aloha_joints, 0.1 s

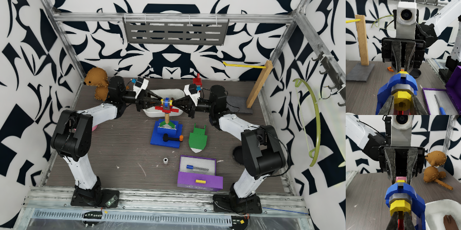R joints 18 96 56 33 -65 -6, 350 -28 259, 12 99 -6, 99 -12 -2, 7. L joints -14 106 64 40 82 -2, 357 41 266, -11 -99 0, -99 11 5, 21. Camera -169 -36 925, 56 2 -82, 4 -100 0
[-0.246, 1.846, 1.118, 0.700, 1.432, -0.030, 0.23, 0.318, 1.671, 0.971, 0.571, -1.132, -0.099, 0.08]

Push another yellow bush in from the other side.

[-0.247, 1.846, 1.118, 0.700, 1.431, -0.030, 0.40, 0.318, 1.673, 0.973, 0.569, -1.134, -0.099, 0.08]
